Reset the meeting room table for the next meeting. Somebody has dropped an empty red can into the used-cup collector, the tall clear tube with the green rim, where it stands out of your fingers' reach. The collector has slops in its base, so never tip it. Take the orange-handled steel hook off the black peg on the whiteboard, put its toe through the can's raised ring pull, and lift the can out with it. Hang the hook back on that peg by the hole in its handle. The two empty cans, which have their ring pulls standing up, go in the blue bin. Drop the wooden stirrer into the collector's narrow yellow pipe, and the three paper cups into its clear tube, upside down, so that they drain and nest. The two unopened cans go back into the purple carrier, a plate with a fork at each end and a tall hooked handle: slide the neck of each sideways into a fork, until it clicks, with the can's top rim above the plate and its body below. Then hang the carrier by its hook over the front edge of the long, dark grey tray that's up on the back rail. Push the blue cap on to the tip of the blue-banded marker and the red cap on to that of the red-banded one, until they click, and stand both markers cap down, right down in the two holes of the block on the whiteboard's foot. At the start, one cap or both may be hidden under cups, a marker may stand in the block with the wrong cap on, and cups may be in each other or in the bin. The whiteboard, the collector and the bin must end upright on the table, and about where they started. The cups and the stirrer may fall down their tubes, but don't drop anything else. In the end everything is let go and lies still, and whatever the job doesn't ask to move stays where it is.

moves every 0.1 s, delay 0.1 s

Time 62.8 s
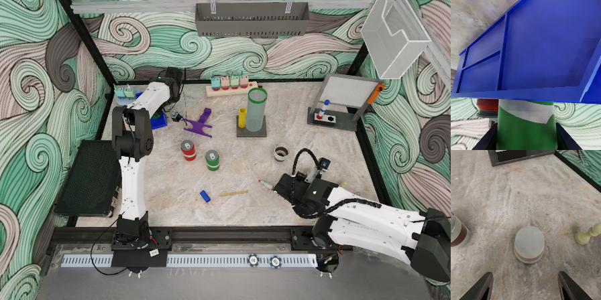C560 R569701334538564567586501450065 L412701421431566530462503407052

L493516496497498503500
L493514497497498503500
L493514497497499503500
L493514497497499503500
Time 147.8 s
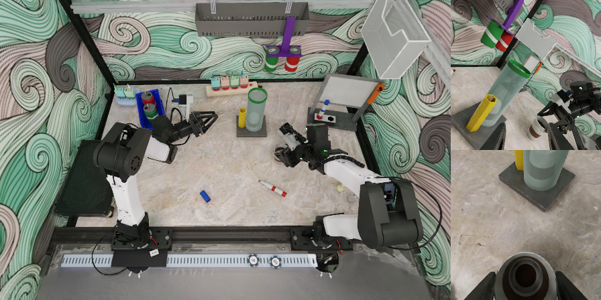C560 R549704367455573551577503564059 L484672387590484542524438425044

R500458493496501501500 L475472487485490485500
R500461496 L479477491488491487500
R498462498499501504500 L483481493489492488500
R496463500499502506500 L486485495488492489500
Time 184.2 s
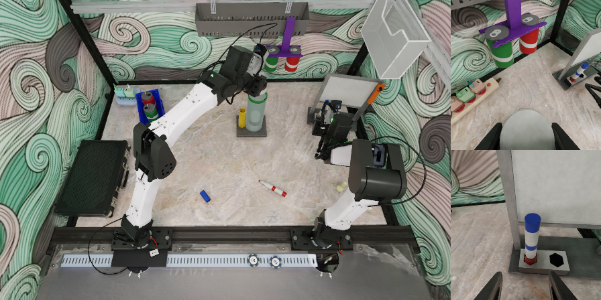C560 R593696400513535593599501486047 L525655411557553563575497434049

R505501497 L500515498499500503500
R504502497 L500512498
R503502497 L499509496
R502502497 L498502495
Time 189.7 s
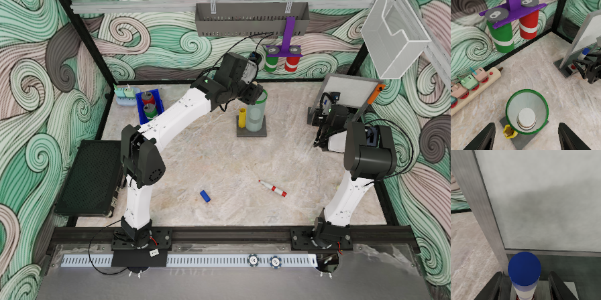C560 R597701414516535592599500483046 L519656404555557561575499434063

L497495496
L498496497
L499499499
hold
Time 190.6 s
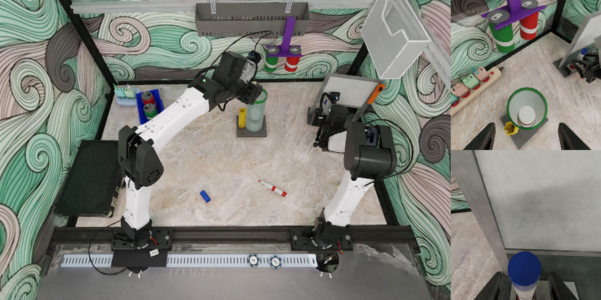C560 R597701414516535592599500483025 L518656402555557561575499433063

R500500500500500500475 L487504462496518492494
R500500500500500500483 L487494464498519490494
R500500500500500500483 L487490467499518489500
R500500500500500500483 L495490478500514491500
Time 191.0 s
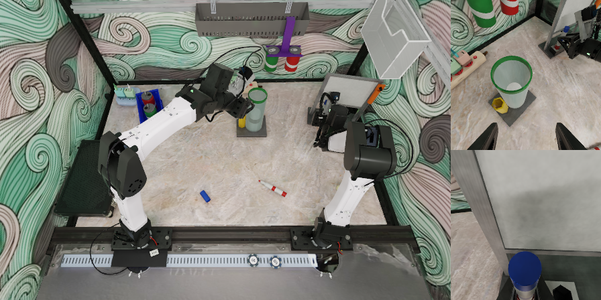C560 R597701414516535592599500483017 L512661390564560548565491425058

L494496476499514492495
L492499473498515492495
L486504467497516492500
R500498500 L485503465497517491500
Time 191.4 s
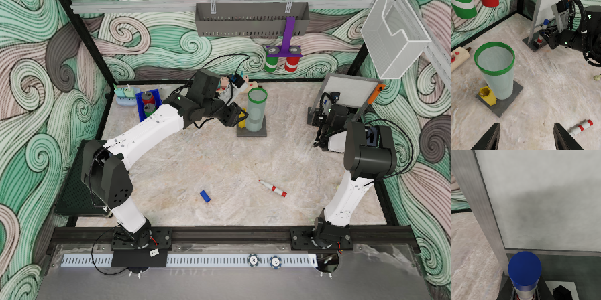C560 R597701414516535592599500483017 L506663379573558535553482417054

R500496500501500500490 L488502463498518490500
R500494500 L491504465498518490500
R500491500502500500490 L492510467497515492492
R500488500 L492515469496513494492
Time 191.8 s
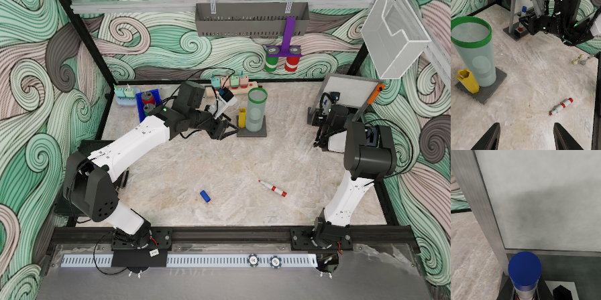C560 R597701414516535592599500483017 L501666367581555521540475412050

R500486501503500500490 L491518470496511495500
R500481500504500499490 L495509481498508495500
R500476501506500499490 L499500492500506495500
R500471500507500499490 L503493501502504495500
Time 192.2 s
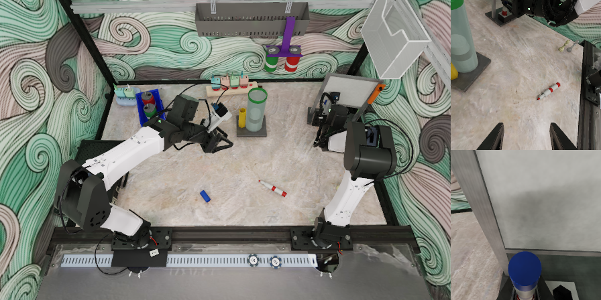C560 R597700414516535592599500483017 L498672359583555512534469411046

R501467500507500499490 L503493502502503496500
R499470496505502502490 L503495503501503497500
R497476492501503505490 L502495502501502497500
R485481484497503510490 L502496503501502497500
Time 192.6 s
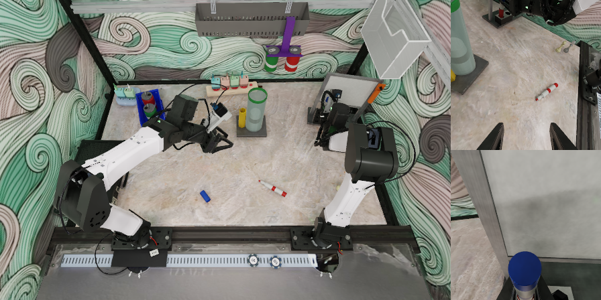C560 R597695414516531594598502483017 L498671359584553511532469410046

R475485477493502513490 L502497503
R469489474492502513490 L502499502
R465495470489501514490 L502500502
R466502467487502515490 L501501502
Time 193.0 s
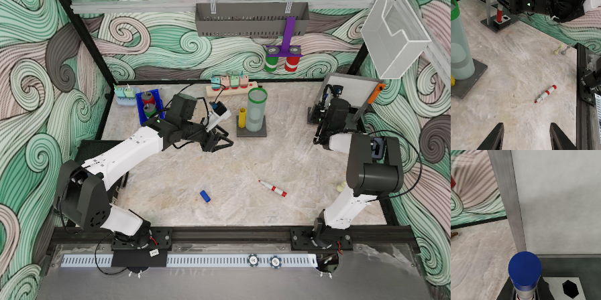C560 R588687410512535593598512483017 L499670359585551511530470410046

R468506467486503515490 L501502502
R467505466486503515490 L501501501
R467504466486503515490 L500500501
R470503467487503514490
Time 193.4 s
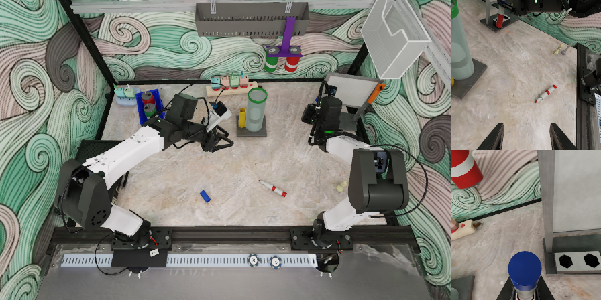C560 R576686402505546589595524482017 L499671359585551511530469410046

R469500467488504514490
R469497468488504515490
R470494471490504514490
R470490472490504514490
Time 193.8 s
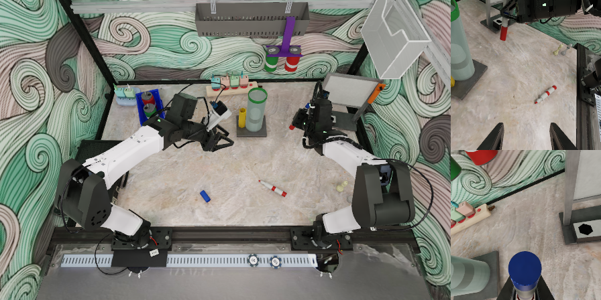C560 R565685394498556583592534479017 L499670360585551511530469410046

R469488472490504515490
R471489473491504514490
R470489472491504514490
R470490470490504514490
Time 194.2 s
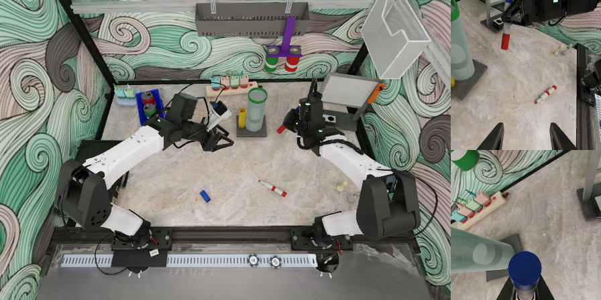C560 R553682388490561578586545475017 L499670360585551511530469410046

R472489472490503513490
R471487472491503514490
R470487472491503514490
R470489472491503514490
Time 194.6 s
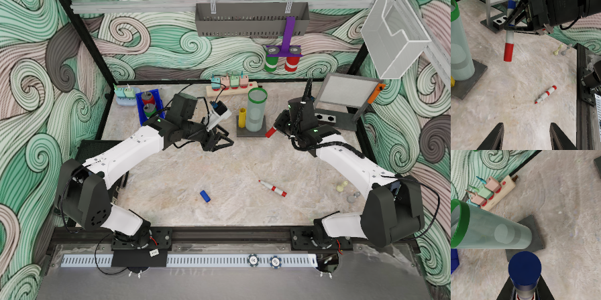C560 R542679381482566573579554471017 L499670360585551511530469410046

R469488472490503514490
R470488472490503515490
R471487473491502514490
R481490479493502511490
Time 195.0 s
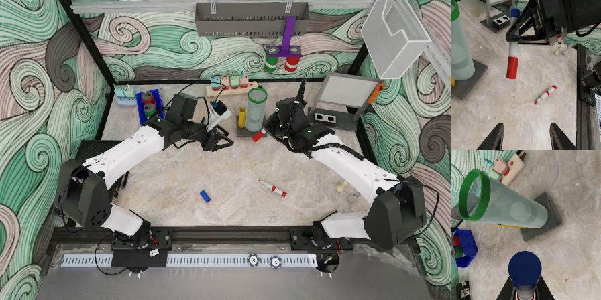C560 R531676375473569567571561466017 L499670360585551511530469410046

R485491482495501508490
R487490484496500506490
R486489484497499505490
R487488486498499505490
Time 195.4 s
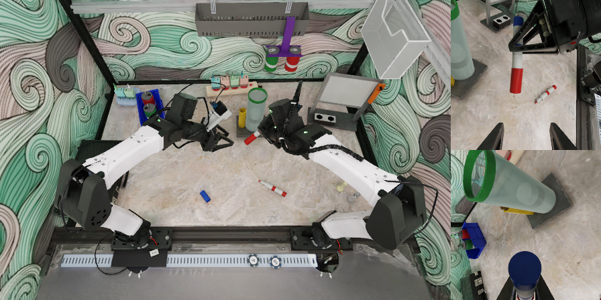C560 R526675372469570565568564463017 L499670360585551511530469410046

R491490488498499504490
R493492489498499503490
R493492489499499503490
R493492489499499503490
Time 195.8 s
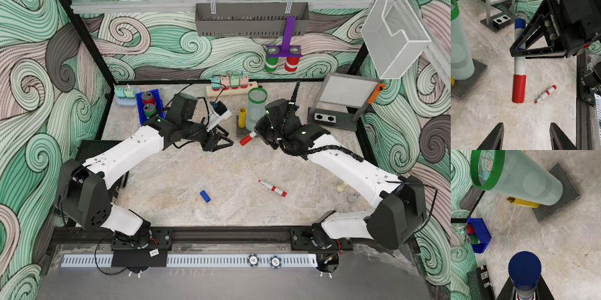C560 R523673370466570563566566463017 L499670360585551511530469410046

R493492490499499503490
R495492491
R497492493
R500493493
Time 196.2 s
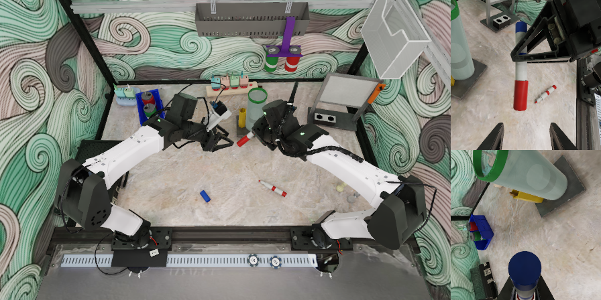C560 R520673368464569562565567463017 L499670360585551511530469410046

R501494494
R501495494
R501495494
R501494495
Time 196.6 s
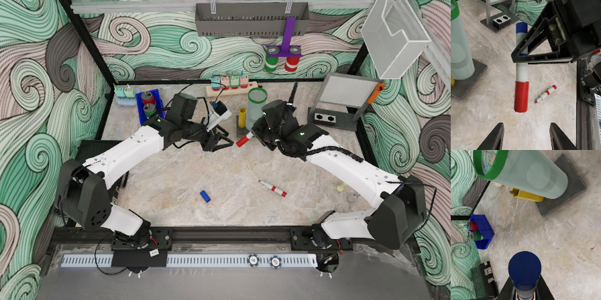C560 R520673368464570562565567463017 L499670360585551511530469410046

R501494497
R501496498
hold
R501502500
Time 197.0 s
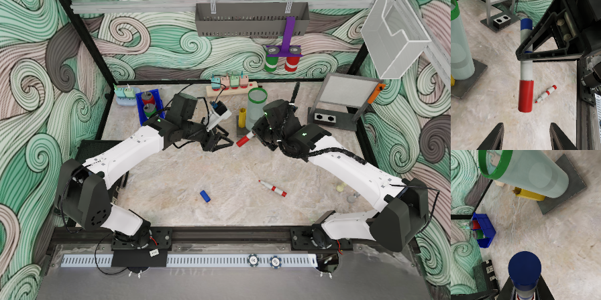C560 R520671367463569562564568463017 L499670360585551511530469410046

R500502500
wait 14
L508502503501499500500
L515504506502499500500
L521507507
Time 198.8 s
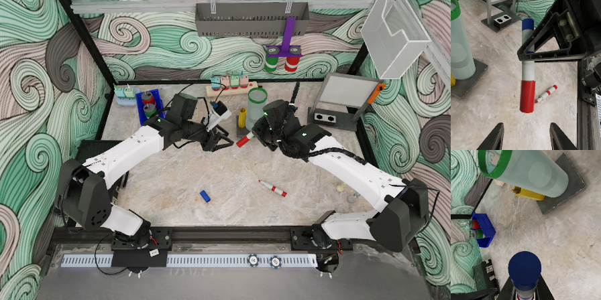C560 R520671367463569562564567463017 L499672360585552512531470410046

L523506506
L522502505502499498500
L518499504503499497500
L516499504502499498500
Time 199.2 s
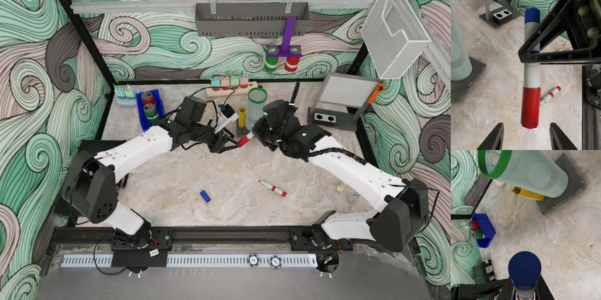C560 R520671367463569562564567463017 L505676361584553511531470410046

L514499503
L513501501501500499500
L512500501
L512499501501501498500
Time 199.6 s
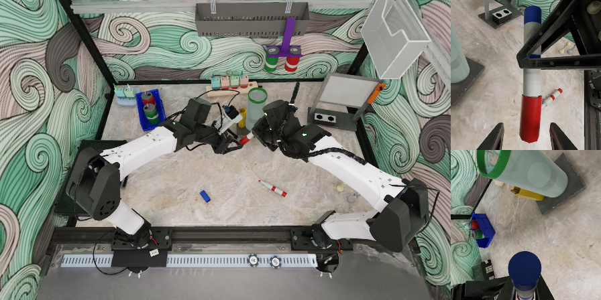C560 R520671367463569562564567463017 L507678361583554511532470410046

L511499501
L509497501
L508495501
L507493501502501498500
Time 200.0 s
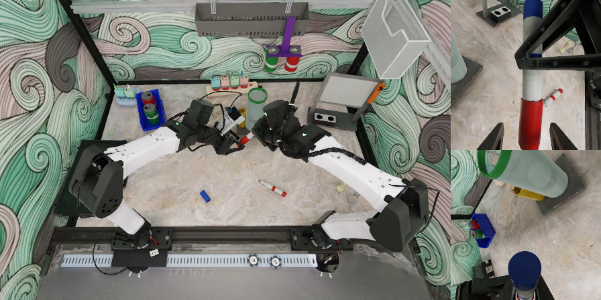C560 R520671367463569562564567463017 L508679361583554511531469410046

L507494501
L507494500
L506495500
L505496500
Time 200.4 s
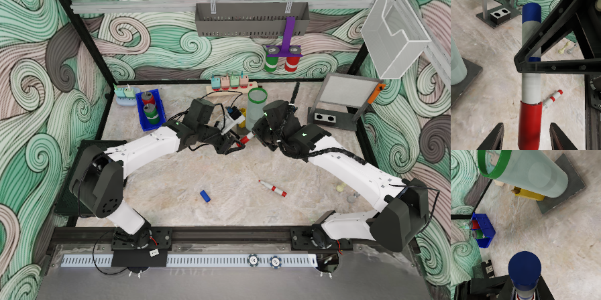C560 R520671367463569562564567463017 L509678361584554510531470410046

L503496501
L502498501
hold
hold
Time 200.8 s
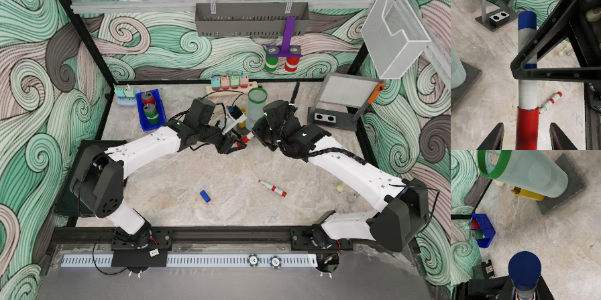C560 R520671367463569562564567463017 L510678361584553511530470409046

hold
hold
L500500499500500500460
L500500499500500500460
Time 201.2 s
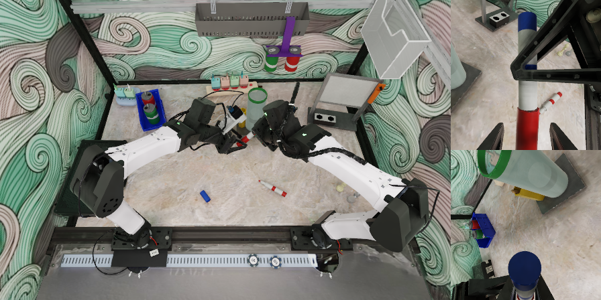C560 R520671367463569562564567463017 L510678361584553511530470409024

L500500499500500500475
L499500500500500500479
L499500500500500500479
L499500500500500500479
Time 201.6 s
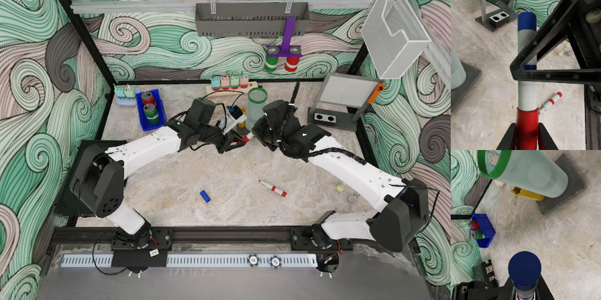C560 R520671367463569562564567463017 L510678361584553511530470409021

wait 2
R503498503501501500490
R506496506502502499490
R507495507503503499490 L498504498498499501490
R507493508504504499490 L496508497497499502490
R508491509504504499490 L494510496495499503490
R509490510505505499490 L493513495494499504490
R510488512506506499490 L492516493493499505490
R512487513507507499490 L491519491492499506490
R513485515507507499490 L490522490491499507490
R515483516508508499490 L488525488490499508490
R516481517509509499490 L487527487489499509490
R517480519510510499490 L486530486488499510490
R517480518510510499490 L486530486488499510490
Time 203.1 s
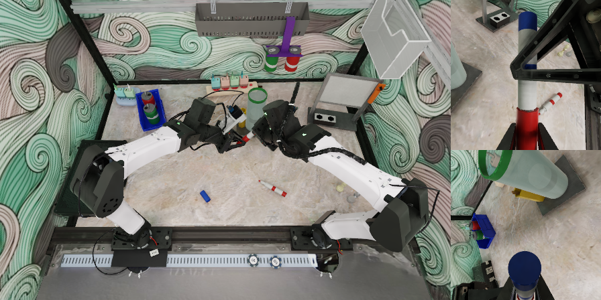C560 R521671368465568564564567463017 L509678362584554511532470410021

R516479517509509500490 L486529485488500509490
R512480514508506501490 L489526485489500507490
R509481511507505501490 L491523487491500506490
R506483507506503501490 L492521487492501505490
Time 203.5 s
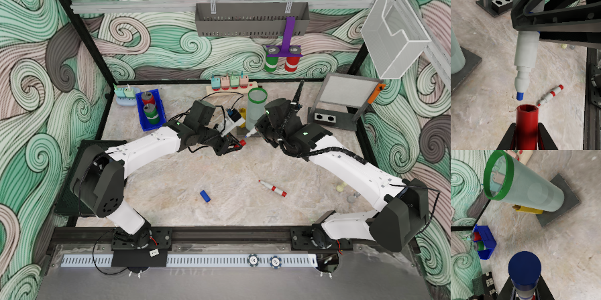C560 R524669371471566569563568462017 L507683360580559509534466412021

R504485505505502501490 L492519489492500505490
R503485504504501502490 L493517490493500504490
R503486503504501502490 L494516491493500504490
R502486503503501502490 L495514492494501504490
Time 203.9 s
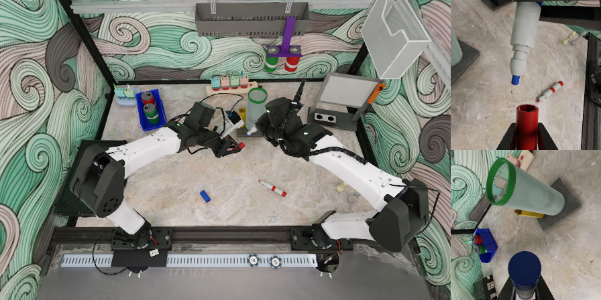C560 R525669372471565571562569462017 L506684359579560508535465413021

R502487503503501501490 L495513492495501503490
R502488502 L496512493495501503490
R502493501 L496511493495500503490
R502497500 L496510493496501502490
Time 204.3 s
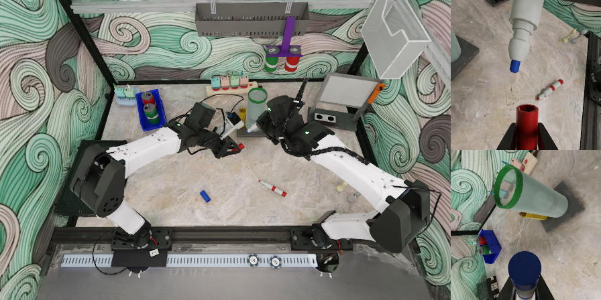C560 R525665372471562573561571464017 L506685358579561506535464414021

L497508495497500502490
L498505497
R500502499
R500503499
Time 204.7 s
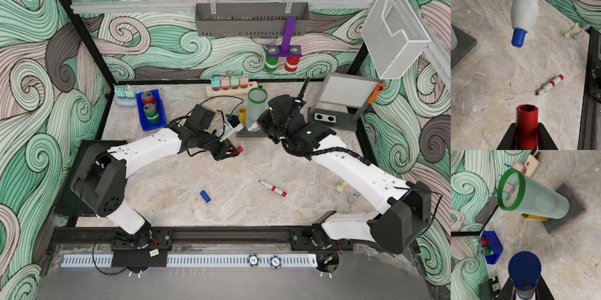C560 R525665373471562573561571464017 L505688357577563505536462415021

R500503499
R500503499
R500503499
R500502499
R499502499
R499502500
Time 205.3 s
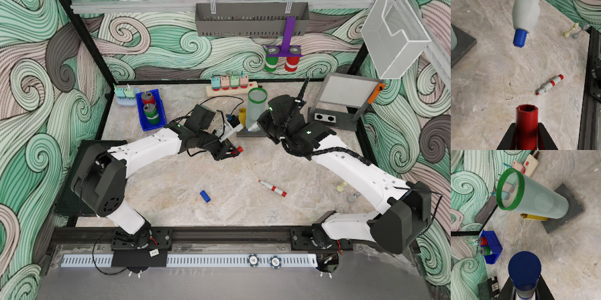C560 R525665372471562573561570464017 L505688357577563505536462415021

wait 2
R514503496 L490508501502500505490
R528505491 L480516501504499511490
R535506487 L475520501505498514490
R522506487 L465524504507497518490
